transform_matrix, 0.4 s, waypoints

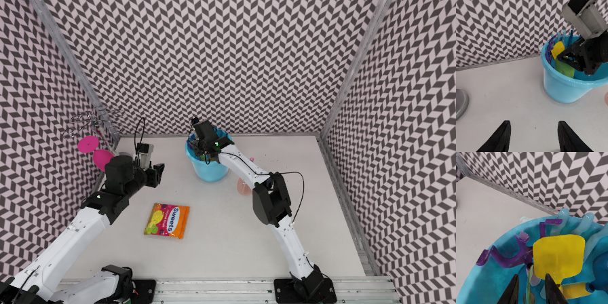R 527 77 184, 67 39 -63, 50 -86 0, 28. L 357 212 258, 86 -23 -45, -26 -97 0, 50. Camera -107 -58 881, 64 1 -77, 0 -100 -1
right matrix: 0.541 0.503 0.674 0.527 0.317 -0.864 0.391 0.077 0.779 0.002 -0.627 0.184; gripper: 0.028
left matrix: 0.439 -0.257 0.861 0.357 -0.119 -0.967 -0.228 0.212 0.891 -0.002 -0.455 0.258; gripper: 0.050

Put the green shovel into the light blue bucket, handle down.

right matrix: 0.555 0.502 0.664 0.475 0.328 -0.865 0.380 0.043 0.765 0.007 -0.644 0.246
left matrix: 0.439 -0.255 0.862 0.357 -0.118 -0.967 -0.226 0.212 0.891 -0.002 -0.455 0.258
